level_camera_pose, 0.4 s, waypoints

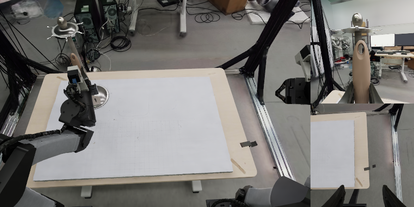R 382 456 341, -4 84 55, 100 4 2, 59. L -266 511 481, -26 -26 93, 96 4 28, 22. Camera 810, 0 83 56, 100 0 0
R595614335496584555600504502059 L434628370474474593596504528022

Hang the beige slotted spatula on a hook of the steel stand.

R600616335499587549600500501060 L432625370472471592595503530000
